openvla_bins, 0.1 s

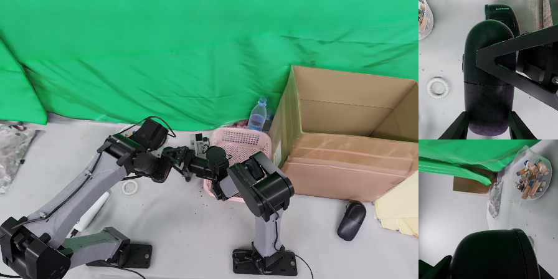R -138 62 843, -95 -25 20, 6 46 89, 77. L -159 96 774, 11 29 95, 97 18 -16, 45. Camera 877, 2 -55 -84

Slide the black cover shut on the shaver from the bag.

128 128 128 128 128 128 100 128 128 128 128 128 128 122
